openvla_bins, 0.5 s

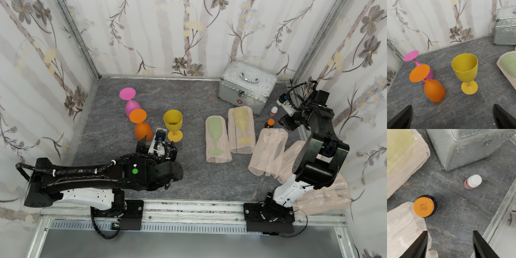R 414 -45 994, -19 -1 98, 80 -58 15, 50. L -126 46 796, 3 -61 79, 96 23 14, 94. Camera 951, 1 -53 -85

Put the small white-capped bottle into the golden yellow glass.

141 119 167 134 107 156 136 128 128 128 128 128 128 254
